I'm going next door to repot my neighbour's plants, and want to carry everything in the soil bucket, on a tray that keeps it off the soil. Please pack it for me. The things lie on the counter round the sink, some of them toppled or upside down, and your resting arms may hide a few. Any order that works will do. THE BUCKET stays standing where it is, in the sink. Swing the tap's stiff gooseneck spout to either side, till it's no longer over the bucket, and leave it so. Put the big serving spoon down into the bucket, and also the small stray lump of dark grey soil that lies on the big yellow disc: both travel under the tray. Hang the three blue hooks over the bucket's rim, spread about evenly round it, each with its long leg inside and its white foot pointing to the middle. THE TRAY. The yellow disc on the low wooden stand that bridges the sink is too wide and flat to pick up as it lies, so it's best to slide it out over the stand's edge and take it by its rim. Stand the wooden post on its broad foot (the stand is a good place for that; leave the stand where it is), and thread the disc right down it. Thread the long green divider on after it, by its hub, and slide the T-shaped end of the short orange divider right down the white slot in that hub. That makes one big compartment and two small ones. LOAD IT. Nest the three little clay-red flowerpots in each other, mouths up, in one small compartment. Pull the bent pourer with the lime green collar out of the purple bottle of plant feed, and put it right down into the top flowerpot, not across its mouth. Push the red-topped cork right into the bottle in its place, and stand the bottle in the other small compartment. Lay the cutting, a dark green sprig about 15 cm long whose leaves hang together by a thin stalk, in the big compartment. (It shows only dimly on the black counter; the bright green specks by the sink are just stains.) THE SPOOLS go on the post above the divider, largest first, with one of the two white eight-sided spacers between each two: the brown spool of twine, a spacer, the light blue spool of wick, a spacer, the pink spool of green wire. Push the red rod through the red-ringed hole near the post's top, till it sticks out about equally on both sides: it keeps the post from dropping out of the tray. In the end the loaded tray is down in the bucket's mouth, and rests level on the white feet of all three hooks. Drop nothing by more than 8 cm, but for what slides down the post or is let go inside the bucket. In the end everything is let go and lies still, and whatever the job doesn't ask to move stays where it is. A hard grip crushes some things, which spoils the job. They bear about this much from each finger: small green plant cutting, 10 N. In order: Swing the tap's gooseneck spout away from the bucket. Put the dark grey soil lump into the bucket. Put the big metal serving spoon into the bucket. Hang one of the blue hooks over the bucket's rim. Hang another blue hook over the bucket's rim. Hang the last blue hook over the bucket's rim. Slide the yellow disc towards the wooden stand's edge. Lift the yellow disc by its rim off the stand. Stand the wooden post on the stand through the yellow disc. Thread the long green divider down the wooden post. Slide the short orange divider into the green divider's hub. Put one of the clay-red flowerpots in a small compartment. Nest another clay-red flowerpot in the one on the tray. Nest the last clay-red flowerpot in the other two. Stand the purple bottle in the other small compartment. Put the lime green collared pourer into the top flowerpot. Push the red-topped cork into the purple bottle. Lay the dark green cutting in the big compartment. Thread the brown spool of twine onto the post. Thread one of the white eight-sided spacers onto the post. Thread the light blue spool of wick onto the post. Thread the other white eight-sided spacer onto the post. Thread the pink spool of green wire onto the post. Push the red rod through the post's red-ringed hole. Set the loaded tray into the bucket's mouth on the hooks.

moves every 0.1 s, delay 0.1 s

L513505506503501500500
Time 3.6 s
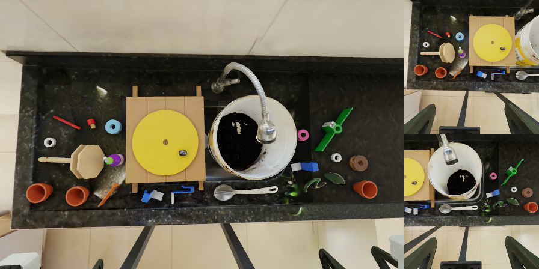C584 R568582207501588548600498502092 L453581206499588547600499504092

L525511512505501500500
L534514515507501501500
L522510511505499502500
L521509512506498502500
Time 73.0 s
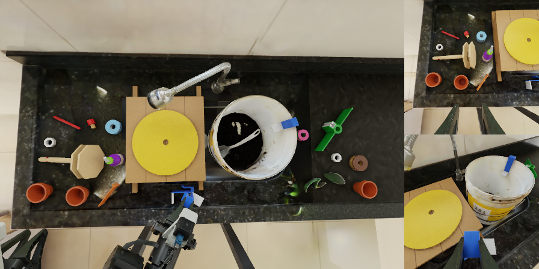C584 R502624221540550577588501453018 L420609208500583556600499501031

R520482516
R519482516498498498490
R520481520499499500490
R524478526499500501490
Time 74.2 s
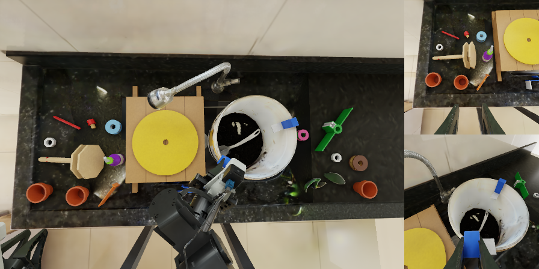C584 R523617247548550572583498445018 L420609208500583556600499501031

R505483530
R501485531501499502490
R500487537500500502490
R499489542500501502490
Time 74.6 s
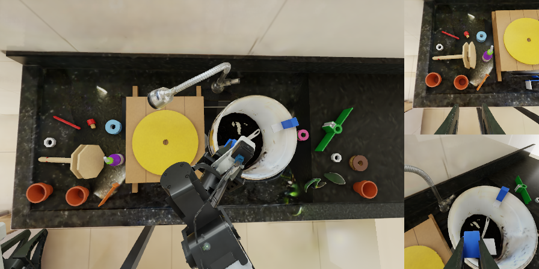C584 R526615257551550570582498442018 L420609208500583556600499501031

R501490544500502502490
R497489543501501502490
R494487539502500502490
R493491532502500502490
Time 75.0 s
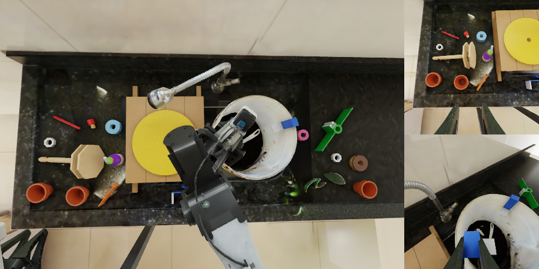C584 R528616271554551567579497438018 L420609208500583556600499501031

R493495525502499502490
R493497521502499502490
R495495516502499502490
R496495510501498502490
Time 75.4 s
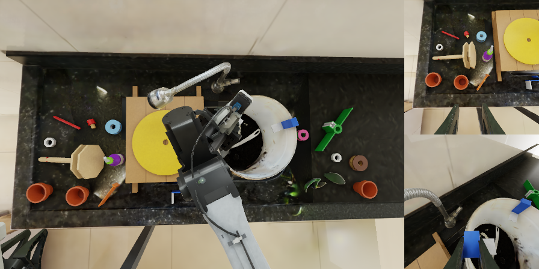C584 R527619278555551566578498437018 L420609208500583556600499501031

R497495506501498502490
R497496504501498502490
R497499504501498502490
R497502503
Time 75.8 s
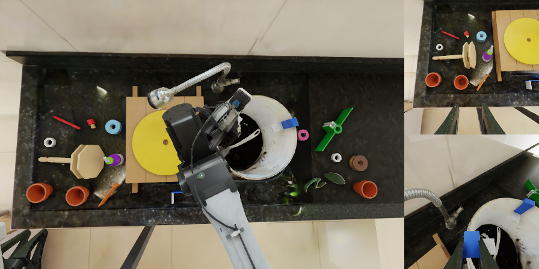C584 R527619279555550567578499437018 L420609208500583556600499501031

R498506501
R499507500
R499504500
hold
